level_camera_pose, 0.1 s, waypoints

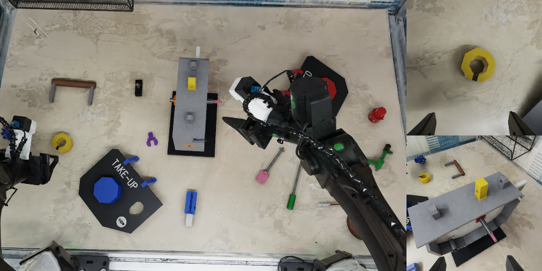R 74 749 294, -72 52 47, 53 -3 85, 57. L -384 922 233, 17 86 49, 98 -11 -15, 65. Camera 1002, 1 95 30, 100 -1 0
R519687324428552547553497585057 L404730308517586549598489485065

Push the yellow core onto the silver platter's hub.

R519687324428551547553497585057 L405728310528573562593496463065
